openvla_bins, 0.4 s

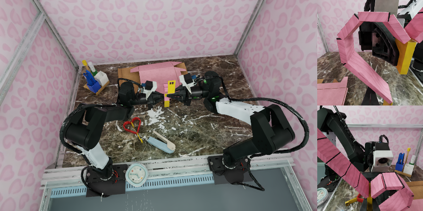R 47 -48 744, -100 9 -2, -9 -85 52, 5. L 33 -43 804, 100 -9 4, 10 85 -53, 0. Camera 869, -3 -52 -85

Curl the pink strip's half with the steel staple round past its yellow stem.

128 128 128 128 128 128 0 101 113 118 132 128 129 0
